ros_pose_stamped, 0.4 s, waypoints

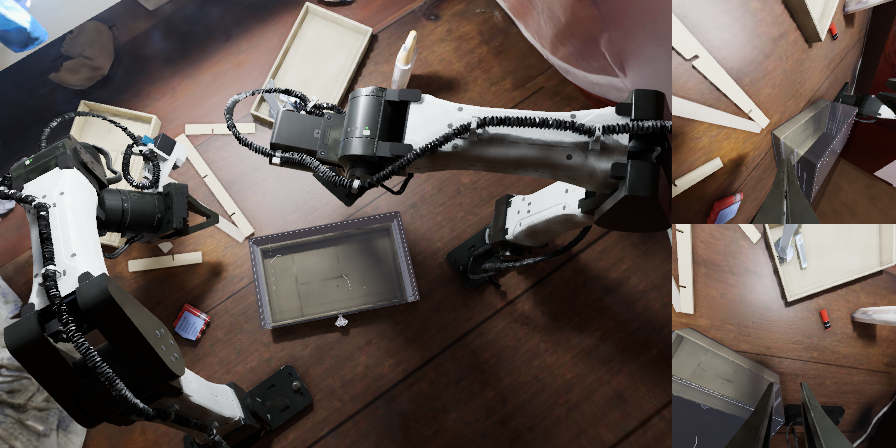R 213 -87 149, 22 -11 -97, 22 -96 16, 26. L 275 124 101, -34 -62 -71, -33 -63 70, 0. Camera 46 56 856, 15 -10 -98, -56 -83 0
right_pose: {position: {x: 0.2131, y: -0.0870, z: 0.1487}, orientation: {x: 0.985, y: 0.121, z: 0.103, w: 0.067}}
right_gripper: {position: 0.0261}
left_pose: {position: {x: 0.2751, y: 0.1244, z: 0.1005}, orientation: {x: 0.897, y: -0.226, z: -0.095, w: 0.368}}
left_gripper: {position: 0.0000}

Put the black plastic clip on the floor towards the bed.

right_pose: {position: {x: 0.2829, y: -0.0592, z: 0.1456}, orientation: {x: 0.991, y: 0.082, z: 0.109, w: 0.005}}
right_gripper: {position: 0.0269}
left_pose: {position: {x: 0.2743, y: 0.1245, z: 0.0990}, orientation: {x: 0.897, y: -0.223, z: -0.097, w: 0.369}}
